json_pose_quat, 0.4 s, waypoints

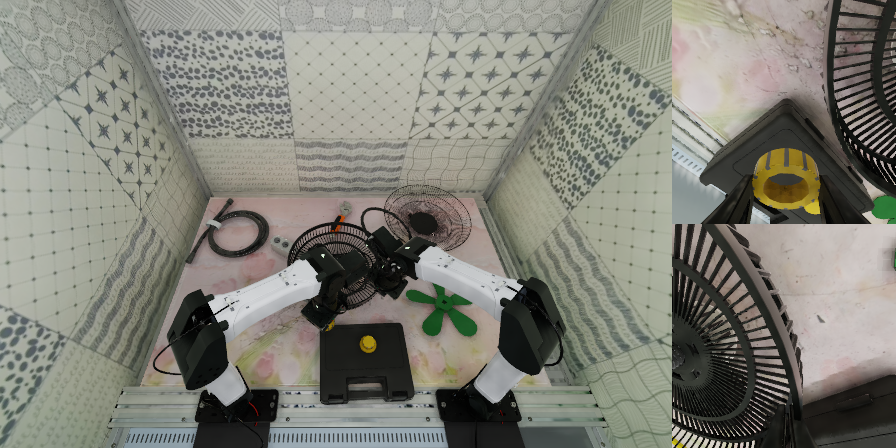R 276 -62 108, 15 20 -97, -59 -76 -25, 4. L 174 84 138, -2 2 -100, 78 -62 -3, 47. Camera -109 61 875, 63 -1 -78, 0 -100 1
{"right": {"position": [0.276, -0.062, 0.108], "rotation": [0.121, -0.939, 0.321, -0.040], "gripper": 0.004}, "left": {"position": [0.174, 0.084, 0.138], "rotation": [0.012, -0.900, -0.435, 0.004], "gripper": 0.047}}

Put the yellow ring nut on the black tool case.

{"right": {"gripper": 0.000}, "left": {"position": [0.133, 0.055, 0.107], "rotation": [-0.003, -0.925, -0.381, 0.000], "gripper": 0.036}}
